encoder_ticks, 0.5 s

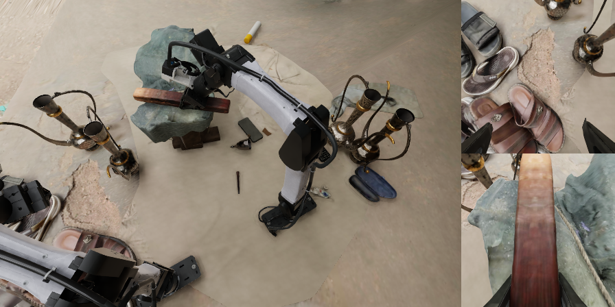R joints 14 101 107 -60 -23 -28, 411 -52 284, 43 53 -73, 77 -63 0, 40. L joints 40 89 108 -86 18 38, 278 399 310, 48 1 -88, -1 -100 -2, 92. Camera -78 51 823, 42 -23 -88, -48 -88 0
2211,3195,3264,1369,1783,1730,40,2505,3066,3282,1066,2251,2477,92

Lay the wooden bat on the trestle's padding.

2215,3201,3269,1383,1783,1742,0,2505,3066,3282,1066,2251,2477,92
